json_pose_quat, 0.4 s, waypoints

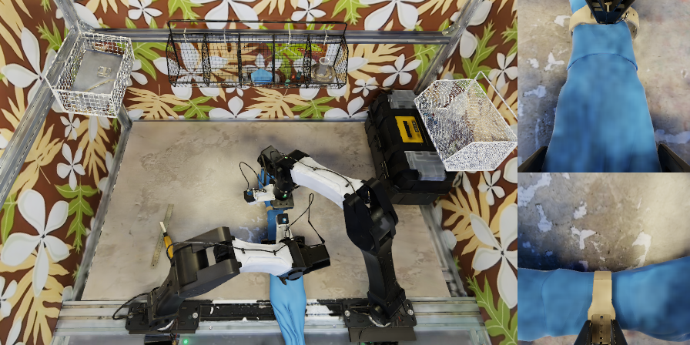R 323 -27 58, -1 10 -99, 100 9 0, 13. L 211 -34 31, 67 8 -73, 10 -100 -2, 83. Camera -118 50 943, 54 -2 -84, -1 -100 1
{"right": {"position": [0.323, -0.027, 0.058], "rotation": [0.037, -0.672, -0.739, -0.035], "gripper": 0.013}, "left": {"position": [0.211, -0.034, 0.031], "rotation": [0.027, -0.930, -0.042, -0.363], "gripper": 0.083}}

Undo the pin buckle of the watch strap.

{"right": {"position": [0.322, -0.027, 0.070], "rotation": [0.169, -0.653, -0.723, -0.149], "gripper": 0.009}, "left": {"position": [0.211, -0.033, 0.030], "rotation": [0.030, -0.933, -0.040, -0.357], "gripper": 0.043}}
